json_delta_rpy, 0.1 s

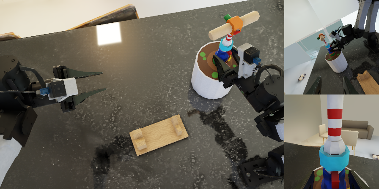R 338 -271 204, 97 24 1, 24 -97 -1, 55. L 272 87 350, -1 -99 -10, -90 5 -44, 35. Camera 5 8 844, 39 -2 -92, -24 -97 -8

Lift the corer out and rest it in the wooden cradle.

{"right": {"position": {"x": 0.1, "y": -0.5, "z": 0.0}, "rotation": {"roll": -0.1, "pitch": 0.0, "yaw": -0.1}, "grip": 0.14}, "left": {"grip": 0.39}}
